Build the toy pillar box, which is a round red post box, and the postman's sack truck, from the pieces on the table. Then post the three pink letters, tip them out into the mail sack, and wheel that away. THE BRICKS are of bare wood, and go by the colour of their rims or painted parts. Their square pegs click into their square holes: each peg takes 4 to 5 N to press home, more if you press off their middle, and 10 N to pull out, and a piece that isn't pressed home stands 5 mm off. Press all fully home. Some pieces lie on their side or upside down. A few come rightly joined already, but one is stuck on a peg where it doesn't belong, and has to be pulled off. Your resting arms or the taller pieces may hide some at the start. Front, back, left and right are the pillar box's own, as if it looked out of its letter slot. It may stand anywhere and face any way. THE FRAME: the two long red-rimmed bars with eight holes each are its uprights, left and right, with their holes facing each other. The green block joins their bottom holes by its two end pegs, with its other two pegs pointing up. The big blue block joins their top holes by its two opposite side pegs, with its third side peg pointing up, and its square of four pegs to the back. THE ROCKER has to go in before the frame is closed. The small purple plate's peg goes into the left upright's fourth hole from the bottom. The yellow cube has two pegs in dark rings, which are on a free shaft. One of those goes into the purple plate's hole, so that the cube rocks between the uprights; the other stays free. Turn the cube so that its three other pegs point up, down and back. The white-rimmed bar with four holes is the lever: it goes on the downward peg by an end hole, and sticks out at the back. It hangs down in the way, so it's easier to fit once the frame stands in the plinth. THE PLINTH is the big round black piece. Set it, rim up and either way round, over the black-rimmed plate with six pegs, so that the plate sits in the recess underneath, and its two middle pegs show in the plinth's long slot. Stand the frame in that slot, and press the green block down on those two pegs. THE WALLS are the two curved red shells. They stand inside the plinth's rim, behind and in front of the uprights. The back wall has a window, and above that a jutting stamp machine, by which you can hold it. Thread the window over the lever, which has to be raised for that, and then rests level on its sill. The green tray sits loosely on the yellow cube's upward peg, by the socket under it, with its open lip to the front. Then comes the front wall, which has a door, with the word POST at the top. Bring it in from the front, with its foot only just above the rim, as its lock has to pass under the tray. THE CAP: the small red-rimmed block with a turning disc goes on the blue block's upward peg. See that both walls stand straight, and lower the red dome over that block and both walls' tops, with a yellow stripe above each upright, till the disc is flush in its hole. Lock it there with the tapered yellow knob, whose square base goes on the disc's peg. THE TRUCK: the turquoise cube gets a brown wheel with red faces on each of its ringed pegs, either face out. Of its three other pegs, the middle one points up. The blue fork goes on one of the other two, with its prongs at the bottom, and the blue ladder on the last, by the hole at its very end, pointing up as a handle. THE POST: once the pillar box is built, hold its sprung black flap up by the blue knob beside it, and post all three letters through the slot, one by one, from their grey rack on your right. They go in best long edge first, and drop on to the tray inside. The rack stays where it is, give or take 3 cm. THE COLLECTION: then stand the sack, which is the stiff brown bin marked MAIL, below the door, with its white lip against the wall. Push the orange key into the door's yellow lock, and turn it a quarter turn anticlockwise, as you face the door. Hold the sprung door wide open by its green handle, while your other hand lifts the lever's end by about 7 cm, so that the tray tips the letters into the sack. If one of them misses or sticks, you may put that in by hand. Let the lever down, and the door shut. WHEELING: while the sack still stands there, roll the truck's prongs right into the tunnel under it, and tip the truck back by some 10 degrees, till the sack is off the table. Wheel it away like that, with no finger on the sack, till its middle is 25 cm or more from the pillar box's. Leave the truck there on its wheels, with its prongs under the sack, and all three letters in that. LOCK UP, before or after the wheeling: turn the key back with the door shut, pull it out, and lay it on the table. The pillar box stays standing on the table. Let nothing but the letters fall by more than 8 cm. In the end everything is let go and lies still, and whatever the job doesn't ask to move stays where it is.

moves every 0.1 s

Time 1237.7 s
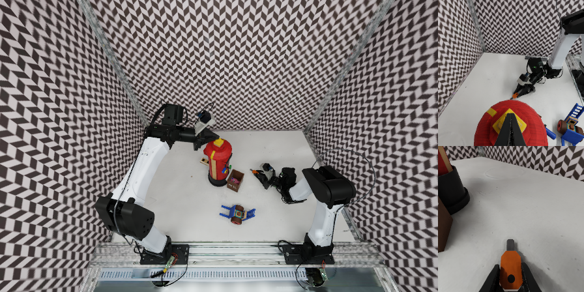C551 R551698357430535563566497575033 L498615350592535517518501402000

R500499501500500500519
hold
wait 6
R502498498
R505498495
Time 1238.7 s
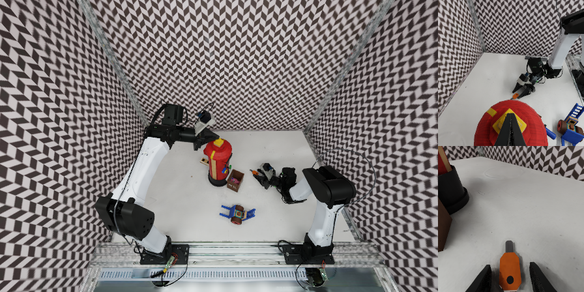C551 R551698357431536563566497575043 L498615350592535517518501402000

R508496492
R510494489
R511492486
R510489485
